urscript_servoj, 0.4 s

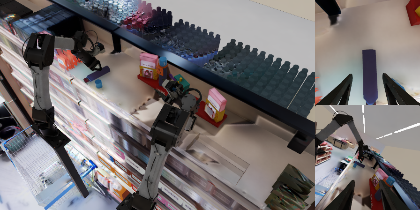R joints 13 129 73 86 -76 3, 423 -34 246, -2 99 12, 90 -4 44, 55. L joints 26 117 80 -28 17 32, 445 464 75, 50 -9 -86, -17 -99 0, 66. Camera -190 -532 1023, 50 42 -75, 64 -77 0
servoj([0.2294, 2.2470, 1.2787, 1.5001, -1.3245, 0.0586]) # right
rq_move(103) # right
servoj([0.4535, 2.0376, 1.3908, -0.4809, 0.2981, 0.5593]) # left
rq_move(73) # left

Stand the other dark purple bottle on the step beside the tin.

servoj([0.4449, 2.0507, 1.3750, -0.4577, 0.2875, 0.5355]) # left
rq_move(72) # left
